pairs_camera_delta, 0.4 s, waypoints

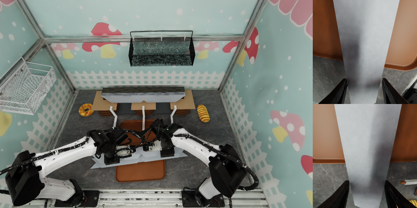R 46 242 846, -4 50 87, -13 -86 49, 59. L -217 272 826, -2 49 87, 14 86 -48, 59. Camera 894, 0 -63 -78

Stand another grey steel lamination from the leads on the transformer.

R: position x=+0 y=-91 z=-17 rotation rx=+20.8 ry=+0.8 rz=+2.5 grip=-5 | L: position x=+0 y=-98 z=-10 rotation rx=+20.6 ry=-1.8 rz=+3.6 grip=-4
